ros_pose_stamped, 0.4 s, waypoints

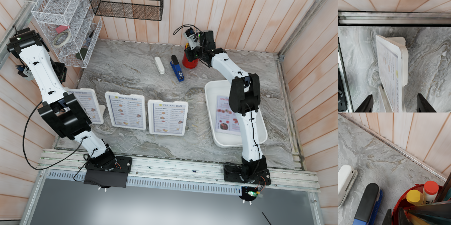R 598 -6 123, 63 52 -58, 64 -77 -1, 9. L 234 492 253, 7 12 -99, 100 -1 7, 49. Camera -188 38 921, 46 2 -89, 8 -100 2
right_pose: {position: {x: 0.5979, y: -0.0060, z: 0.1228}, orientation: {x: -0.838, y: -0.299, z: -0.429, w: 0.157}}
right_gripper: {position: 0.0090}
left_pose: {position: {x: 0.2344, y: 0.4921, z: 0.2528}, orientation: {x: -0.708, y: -0.703, z: -0.066, w: 0.019}}
left_gripper: {position: 0.0492}

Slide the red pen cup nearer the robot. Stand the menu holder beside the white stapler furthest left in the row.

right_pose: {position: {x: 0.5609, y: -0.0232, z: 0.1261}, orientation: {x: -0.800, y: -0.384, z: -0.414, w: 0.203}}
right_gripper: {position: 0.0000}
left_pose: {position: {x: 0.2308, y: 0.4892, z: 0.2518}, orientation: {x: -0.708, y: -0.704, z: -0.056, w: 0.019}}
left_gripper: {position: 0.0495}
